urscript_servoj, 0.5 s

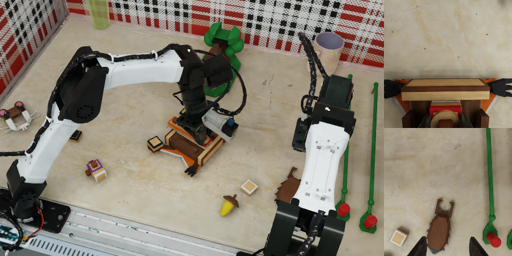R joints -5 60 56 -56 -2 -3, 257 -324 174, 50 -2 -87, -3 -100 1, 43. L joints -47 130 113 -67 14 64, 289 -61 66, -10 -24 -97, -93 37 0, 31. Camera -397 -216 952, 62 17 -77, 27 -96 0
servoj([-0.0951, 1.0517, 0.9691, -0.9698, -0.0324, -0.0509]) # right
rq_move(138) # right
servoj([-0.8136, 2.2636, 1.9692, -1.1670, 0.2414, 1.1172]) # left
rq_move(172) # left

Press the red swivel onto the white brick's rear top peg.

rq_move(111) # right
servoj([-0.8122, 2.2654, 1.9909, -1.1877, 0.2416, 1.1187]) # left
rq_move(136) # left
